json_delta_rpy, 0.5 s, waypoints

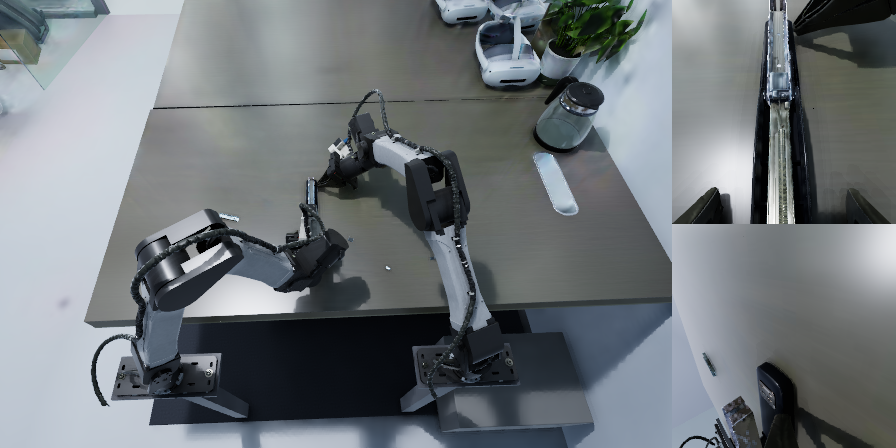R 480 -13 19, -1 78 -63, -3 -63 -78, 0. L 324 11 13, 83 -2 -55, -3 -100 0, 73. Camera -150 -26 833, 52 -2 -85, -4 -100 1

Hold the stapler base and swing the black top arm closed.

{"right": {"rotation": {"roll": 0.0, "pitch": -0.2, "yaw": 0.0}}, "left": {"position": {"x": 5.0, "y": 4.5, "z": 12.0}, "rotation": {"roll": -0.3, "pitch": -2.9, "yaw": 2.0}}}
